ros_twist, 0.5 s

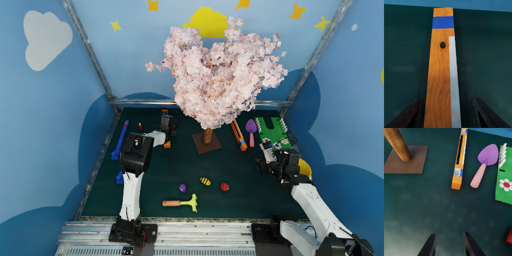R 294 -272 123, 72 25 -65, 33 -94 0, 33. L 567 218 29, 76 11 -64, 15 -99 1, 62. Camera -126 62 870, 64 0 -77, 1 -100 1

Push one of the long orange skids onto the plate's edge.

right_twist: {linear: {x: 0.000, y: 0.000, z: 0.000}, angular: {x: 0.00, y: 0.00, z: 0.00}}
right_gripper: {position: 0.033}
left_twist: {linear: {x: 0.002, y: 0.004, z: 0.000}, angular: {x: -0.01, y: 0.00, z: 0.00}}
left_gripper: {position: 0.000}
